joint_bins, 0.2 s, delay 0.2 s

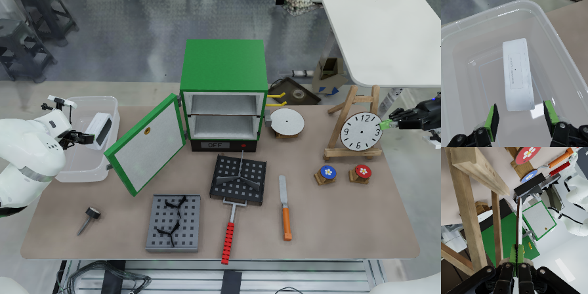R joints -29 32 -3 -86 53 66 80, 549 -496 171, -15 94 -31, -85 4 52, 4. L joints -34 -12 40 -149 -38 175 56, 558 477 102, 61 -12 -79, -22 -98 -2, 65. Camera 1 -1 867, 56 1 -83, 1 -100 -1

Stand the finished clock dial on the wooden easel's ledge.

128 130 128 131 126 129 119 0 128 128 128 128 128 128 128 192
